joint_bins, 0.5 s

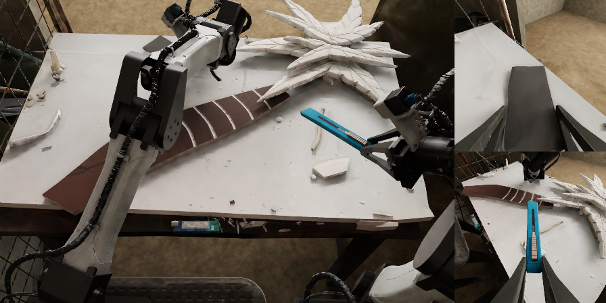R joints -36 81 48 -52 -53 -82, 268 -247 127, 51 62 -59, 76 -64 -1, 23. L joints -21 158 137 -43 -51 -58, 599 130 13, 53 63 -57, 76 -65 0, 72. Camera -117 4 692, 54 0 -84, 2 -100 2

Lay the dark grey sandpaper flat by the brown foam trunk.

128 128 128 128 128 128 0 125 55 50 147 147 153 164
